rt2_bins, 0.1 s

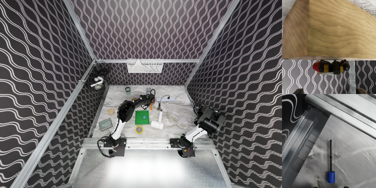R 128 -517 30, -43 -24 -87, -49 87 0, 27. L 427 100 92, 63 52 -58, -64 77 0, 58. Camera -126 58 887, 63 1 -78, 1 -100 -1

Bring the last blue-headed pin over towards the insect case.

0 127 128 126 128 128 128 183 128 128 128 128 128 128 93
